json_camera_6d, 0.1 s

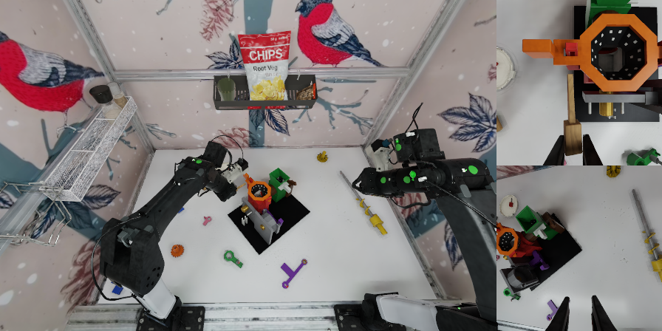R 323 56 597, -21 17 96, 97 15 18, 22. L -61 93 757, 36 36 86, 62 60 -51, 16. Camera 798, -1 -65 -76
{"right": {"position": [0.323, 0.056, 0.597], "rotation": [0.118, -0.974, 0.194, 0.971, 0.154, 0.180], "gripper": 0.022}, "left": {"position": [-0.061, 0.093, 0.757], "rotation": [0.697, -0.717, 0.010, 0.620, 0.595, -0.512], "gripper": 0.016}}

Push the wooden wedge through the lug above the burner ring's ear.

{"right": {"position": [0.323, 0.056, 0.597], "rotation": [0.119, -0.974, 0.194, 0.971, 0.154, 0.181], "gripper": 0.023}, "left": {"position": [-0.052, 0.089, 0.767], "rotation": [0.694, -0.720, -0.005, 0.611, 0.593, -0.524], "gripper": 0.000}}
